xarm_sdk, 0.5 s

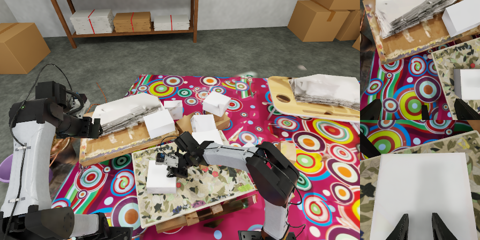R 243 73 287, -4 64 -77, 100 4 -2, 31. L 274 355 527, 48 -1 -87, 1 -100 1, 92. Camera -128 1 1026, 68 3 -73, 3 -100 -2
right.set_servo_cartesian([242.6, 73.4, 287.0, -178.8, -39.7, 91.4])
right.set_gripper_position(285)
left.set_servo_cartesian([274.2, 354.6, 526.8, 179.3, -29.0, 0.9])
left.set_gripper_position(850)

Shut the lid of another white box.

right.set_servo_cartesian([249.3, 67.5, 307.7, -178.8, -37.7, 90.0])
right.set_gripper_position(277)
left.set_servo_cartesian([293.5, 330.4, 520.3, 178.7, -30.1, -5.9])
left.set_gripper_position(462)
